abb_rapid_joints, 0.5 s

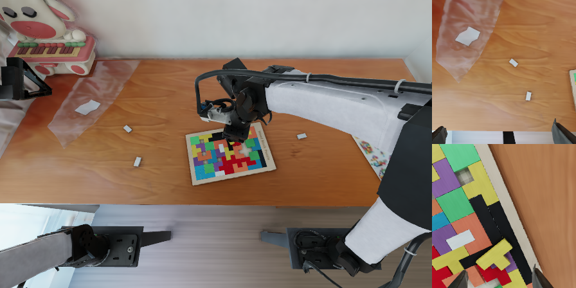R joints 37 114 83 -46 -4 -40, 330 -43 57, 14 21 -97, 97 -22 9, 56. L joints 13 78 98 -85 6 11, 274 359 304, 43 0 -90, 3 -100 1, 92. Camera 53 -1 558, 42 1 -91, 1 -100 0
T_ROB_R: MoveAbsJ [37.1,113.6,82.7,-45.5,-4.2,-40.0], vmax, fine, tool0;
T_ROB_R: g_MoveTo 55.7;
T_ROB_L: MoveAbsJ [13.5,78.4,98.5,-85.4,6.3,11.0], vmax, fine, tool0;
T_ROB_L: g_MoveTo 91.8;

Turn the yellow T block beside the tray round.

T_ROB_R: MoveAbsJ [35.0,120.3,89.8,-52.6,-10.8,-69.0], vmax, fine, tool0;
